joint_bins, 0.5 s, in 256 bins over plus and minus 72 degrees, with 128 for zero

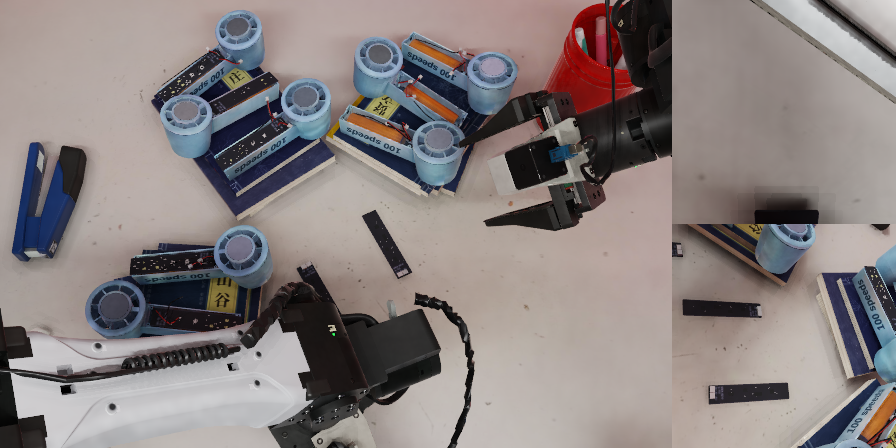R joints 5 93 77 -68 -50 -113, 296 -153 195, 2 77 -63, 86 31 41, 73. L joints -70 107 66 -49 -2 76, 118 8 14, 3 1 -100, -56 83 -1, 19. Camera -2 -3 711, 44 -2 -90, -2 -100 1

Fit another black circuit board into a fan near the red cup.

131 124 117 163 119 134 202 141 105 113 142 144 148 0
